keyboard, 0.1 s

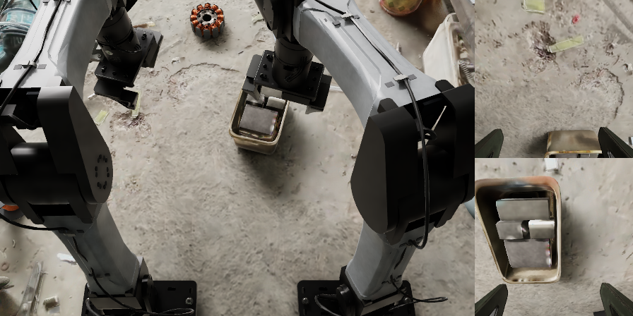R 76 587 339, 0 100 -1, 95 0 -31, 90. L -185 576 373, 2 100 0, 28 -1 96, 92. Camera 724, -1 93 36, 100 1 0

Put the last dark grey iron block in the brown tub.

R> d13 r2 z2
